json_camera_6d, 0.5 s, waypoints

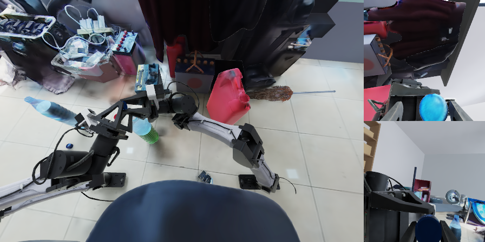R -174 -45 367, -83 7 -55, -22 -95 21, 30. L -178 -38 370, 38 -91 19, 0 -21 -98, 57. Camera 725, -1 -38 -92
{"right": {"position": [-0.174, -0.045, 0.367], "rotation": [0.509, -0.301, -0.807, -0.225, -0.951, 0.213], "gripper": 0.030}, "left": {"position": [-0.178, -0.038, 0.370], "rotation": [-0.926, -0.369, 0.079, -0.002, -0.206, -0.979], "gripper": 0.057}}

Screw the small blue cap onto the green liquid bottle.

{"right": {"position": [-0.174, -0.045, 0.367], "rotation": [0.508, -0.301, -0.807, -0.225, -0.951, 0.213], "gripper": 0.024}, "left": {"position": [-0.178, -0.041, 0.365], "rotation": [-0.927, -0.364, 0.092, -0.019, -0.199, -0.980], "gripper": 0.057}}
